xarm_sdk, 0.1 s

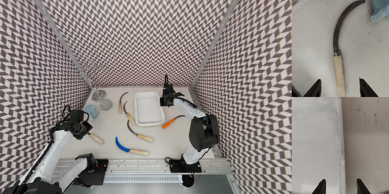R 425 -196 138, 46 14 -88, 10 -99 -11, 39. L 194 378 124, 24 27 -93, 83 -56 5, 53. Camera -42 -58 798, 63 1 -78, 0 -100 -1
right.set_servo_cartesian([425.0, -196.4, 138.2, -172.7, -27.7, 2.2])
right.set_gripper_position(353)
left.set_servo_cartesian([193.6, 377.6, 123.5, 176.9, -21.0, 56.9])
left.set_gripper_position(476)

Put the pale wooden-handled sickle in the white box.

right.set_servo_cartesian([414.0, -191.4, 161.1, -170.6, -34.2, 1.6])
right.set_gripper_position(389)
left.set_servo_cartesian([187.3, 382.0, 115.2, 173.0, -21.0, 62.2])
left.set_gripper_position(467)
